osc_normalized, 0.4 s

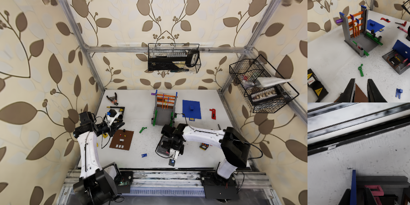R 128 -41 53, -22 12 -97, 31 95 4, 18. L 247 265 242, 57 -70 -43, -78 -63 0, 20. Camera -127 70 889, 63 1 -78, 1 -100 -1

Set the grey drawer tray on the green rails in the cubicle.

[-0.010, 0.003, -0.038, -0.004, -0.002, 0.000, 0.59, 0.000, 0.000, 0.000, 0.000, 0.000, 0.000, 0.56]
